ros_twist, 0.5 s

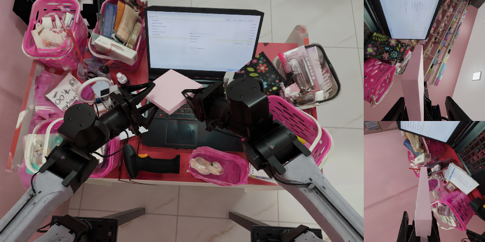R 353 0 295, 52 73 -44, -45 -21 -87, 8. L 351 82 289, 68 -71 -20, 44 18 88, 55. Camera 125 -13 860, 28 4 -96, 4 -100 -3

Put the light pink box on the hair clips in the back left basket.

right_twist: {linear: {x: -0.002, y: 0.001, z: -0.001}, angular: {x: -0.01, y: 0.01, z: 0.00}}
right_gripper: {position: 0.001}
left_twist: {linear: {x: -0.001, y: 0.001, z: 0.000}, angular: {x: 0.00, y: 0.00, z: 0.00}}
left_gripper: {position: 0.056}
